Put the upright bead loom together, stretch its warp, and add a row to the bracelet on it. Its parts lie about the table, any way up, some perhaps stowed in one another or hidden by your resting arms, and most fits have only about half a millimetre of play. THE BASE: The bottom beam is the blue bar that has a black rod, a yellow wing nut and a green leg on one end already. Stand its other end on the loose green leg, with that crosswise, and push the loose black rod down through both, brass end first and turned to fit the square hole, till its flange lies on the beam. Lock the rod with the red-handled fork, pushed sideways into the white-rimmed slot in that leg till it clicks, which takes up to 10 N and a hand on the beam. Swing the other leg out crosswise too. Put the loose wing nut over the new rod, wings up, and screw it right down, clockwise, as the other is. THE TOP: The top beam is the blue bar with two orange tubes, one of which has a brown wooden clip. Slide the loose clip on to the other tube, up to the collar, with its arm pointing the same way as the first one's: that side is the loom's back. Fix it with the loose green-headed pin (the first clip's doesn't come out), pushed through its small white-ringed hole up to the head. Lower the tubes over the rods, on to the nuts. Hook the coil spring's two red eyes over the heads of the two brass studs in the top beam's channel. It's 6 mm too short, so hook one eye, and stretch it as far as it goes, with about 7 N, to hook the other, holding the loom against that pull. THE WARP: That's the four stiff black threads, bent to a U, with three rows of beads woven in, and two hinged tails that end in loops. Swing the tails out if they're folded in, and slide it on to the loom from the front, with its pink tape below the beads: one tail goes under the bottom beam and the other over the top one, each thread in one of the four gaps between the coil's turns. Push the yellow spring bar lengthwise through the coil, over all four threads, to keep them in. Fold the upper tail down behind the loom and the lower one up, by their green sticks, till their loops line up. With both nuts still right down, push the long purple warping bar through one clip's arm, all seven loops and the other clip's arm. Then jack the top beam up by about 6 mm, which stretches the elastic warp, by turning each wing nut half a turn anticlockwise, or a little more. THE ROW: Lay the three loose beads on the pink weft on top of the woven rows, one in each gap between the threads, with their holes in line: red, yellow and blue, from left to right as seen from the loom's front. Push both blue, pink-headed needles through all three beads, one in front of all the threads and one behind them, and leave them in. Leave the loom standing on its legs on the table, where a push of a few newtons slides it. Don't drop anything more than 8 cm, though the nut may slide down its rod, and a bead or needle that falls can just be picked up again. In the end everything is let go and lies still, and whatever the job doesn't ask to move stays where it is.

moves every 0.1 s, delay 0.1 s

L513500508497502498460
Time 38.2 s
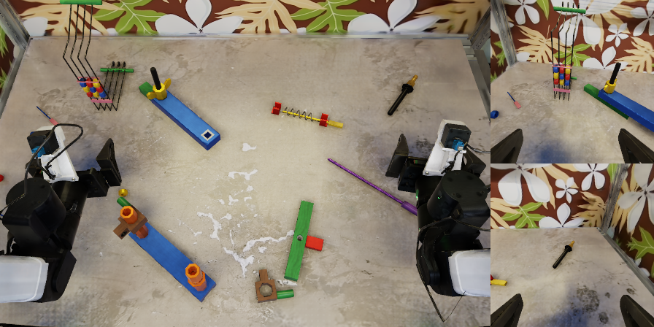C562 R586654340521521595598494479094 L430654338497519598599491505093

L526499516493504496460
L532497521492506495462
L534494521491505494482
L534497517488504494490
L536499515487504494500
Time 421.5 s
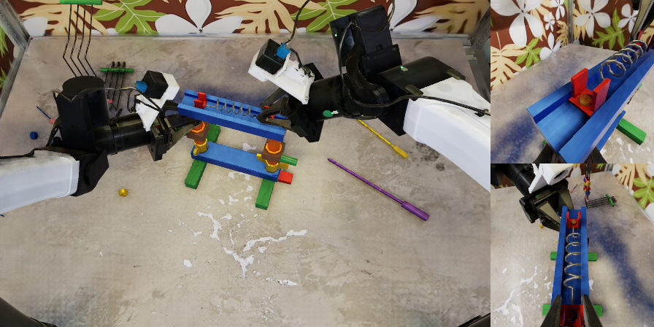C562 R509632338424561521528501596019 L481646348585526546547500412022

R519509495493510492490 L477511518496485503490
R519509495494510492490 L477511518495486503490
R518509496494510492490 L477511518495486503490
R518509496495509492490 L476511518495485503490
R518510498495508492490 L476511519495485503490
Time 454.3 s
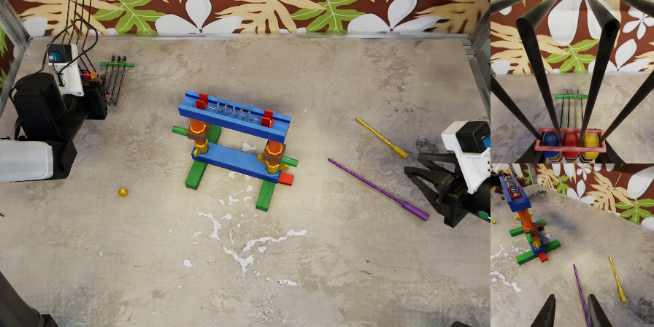C562 R568639320440541568575501566031 L424656378504532595600498496043

L514489482500500496490
L514490481500500495490
L513488482501500495490
L512485484502499495490
L509480487503498496490
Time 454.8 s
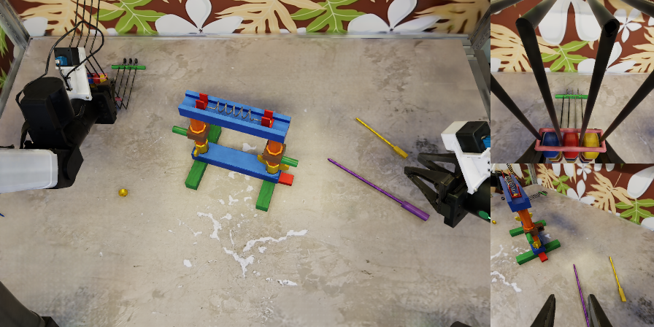C562 R568639320440541568575501566031 L431654374507532595600493495043

L508475490504497496490
L506473491505496495490
L505474491505496495490
L504475490504496495490
L504476490504496495490
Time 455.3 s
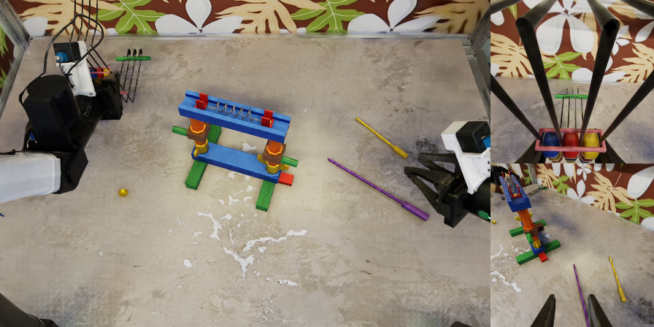C562 R568639320440541568575501566031 L435647372507527596599489496043

L504475489504495495490
L504476488504495495490
L504477488503495494490
L503477487503495494490
L504473486504495493490
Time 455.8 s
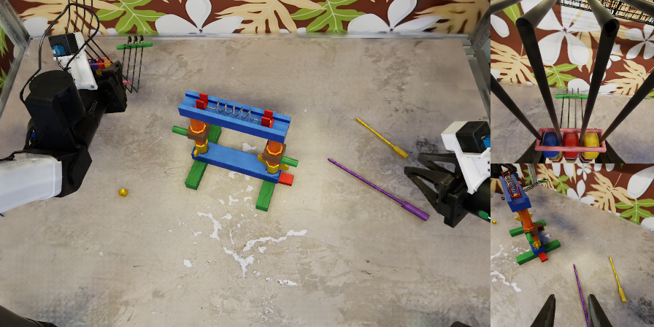C562 R568639320440541568575501566031 L439639371504521598599483499043

L506470484505495492490
L508461479507494489490
L510456475509493487490
L510449469510492483490
L509446466511491480490
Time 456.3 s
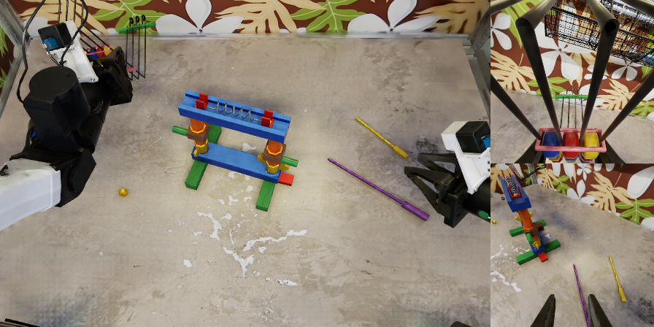C562 R568639320440541568575501566031 L445625366502511599596471501043

L505448462511490478490
L501452460510490477490
L497458458509491477490
L494463458508492476490
L493469457507493477490
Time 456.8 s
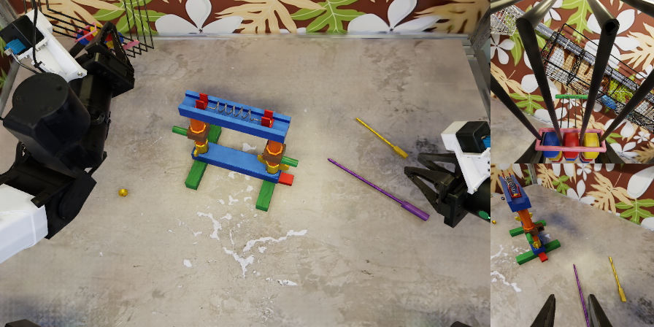C562 R568639320440541568575501566031 L451601353496493600584446500043

L493474458506494477490
L504488461503499483490
L514501465500503488490
L516510474497504494490
L520516477495506498490
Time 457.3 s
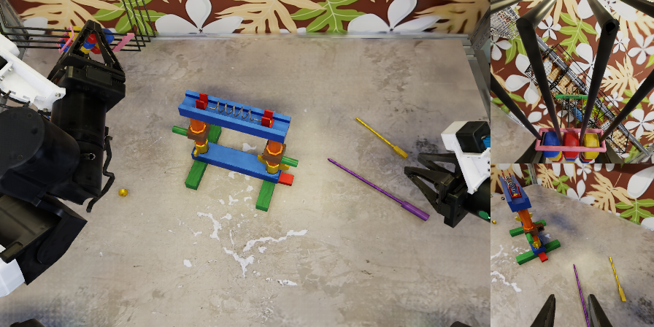C562 R568639320440541568575501566031 L455590338494484599567427493043

L523517476495507501490
L528518472496510502490
L518515480496507502490
L516515479497507503490
L518515476497508503490
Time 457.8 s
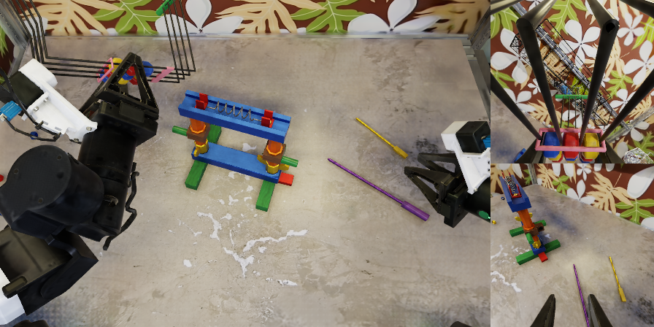C562 R568639320440541568575501566031 L467593329506488599565425487043

L525517469497511503490
L517514477497508503490
L514514477497507504490
L515516474497508504490
L521519467497511505490
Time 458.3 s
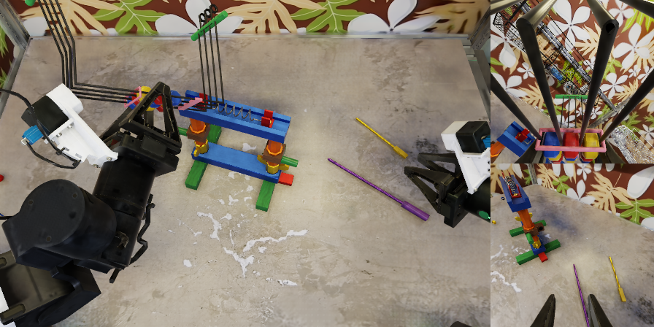C562 R568639320440541568575501566031 L477596320519489598563425479043

L513516476498508505490
L510517476498508505490
L511517472498509505490
L517519464498512506490
L511516474498509506490
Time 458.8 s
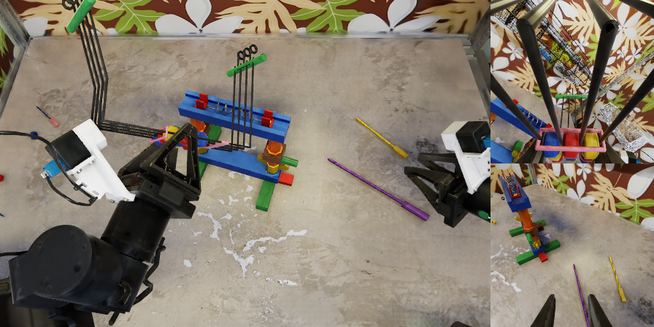C562 R568639320440541568575501566031 L486600308534491594560425471043

L507518477499507507490
L505520478499506507490
L507521475499508508490
L506518478500507508490
L501514486500504507490
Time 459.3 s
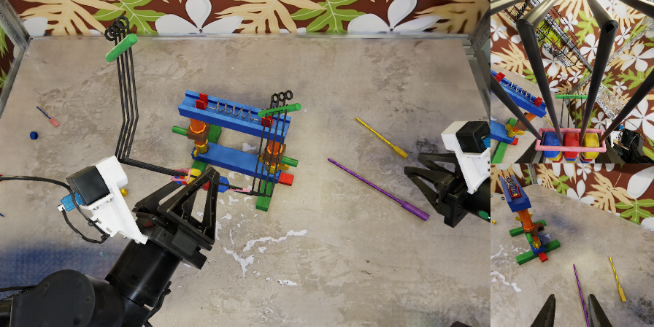C562 R568639320440541568575501566031 L493604297547494588558427464043

L498517492501501508490
L497519496501500510490
L497521497501500511490
L497519498501500510490
L498520498501500511490
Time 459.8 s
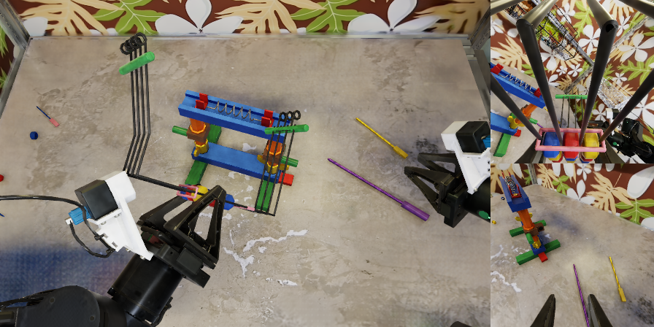C562 R568639320440541568575501566031 L494607294550496587560429462043

L498521498501500511490
L499521497501500511490
L498519498501500510490
L497516499501500509490
L496513500501500508490
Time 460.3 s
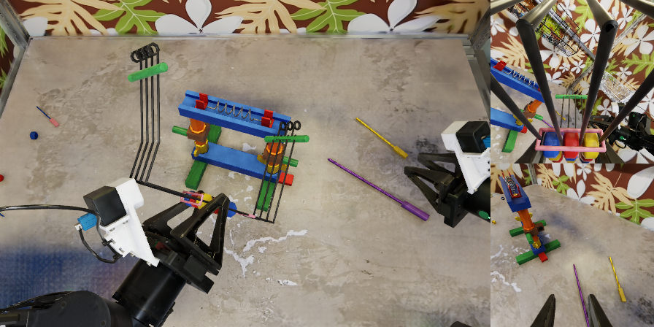C562 R568639320440541568575501566031 L495610293550498587564433462043

L496512499501500507490
L496512499501500506490
L496511500501500506490
L497508500500500505490
L498503500
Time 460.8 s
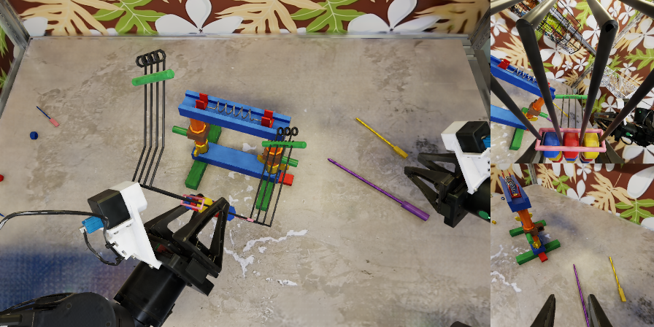C562 R568639320440541568575501566031 L494613293550500587567436462043

hold
hold
hold
L500511502501499506490
L500522503501498512490
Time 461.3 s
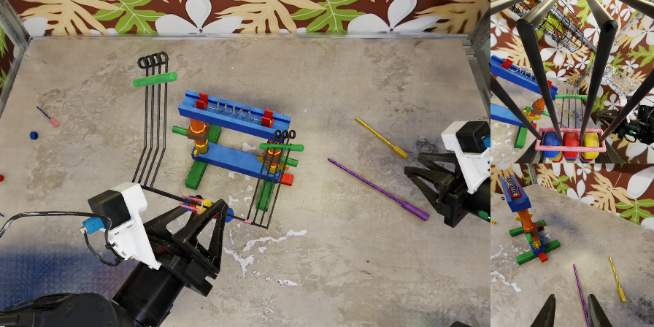C562 R568639320440541568575501566031 L494614293550502587569438461043

L499532504502497517490
L498536505502496520490
L496535505502496520490
L495532506502496519490
L493533506502496520490
